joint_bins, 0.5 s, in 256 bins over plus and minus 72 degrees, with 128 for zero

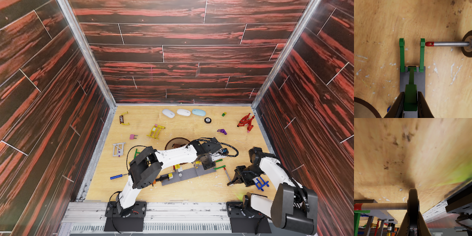R joints -11 69 33 -66 -22 62, 123 -265 60, -11 41 -91, -97 -25 1, 12. L joints -62 118 92 -38 6 12, 214 -140 94, 11 -43 -89, -97 -25 0, 16. Camera -114 51 911, 62 0 -78, 0 -100 0

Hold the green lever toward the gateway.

131 131 130 130 127 131 0 128 128 128 128 128 128 34
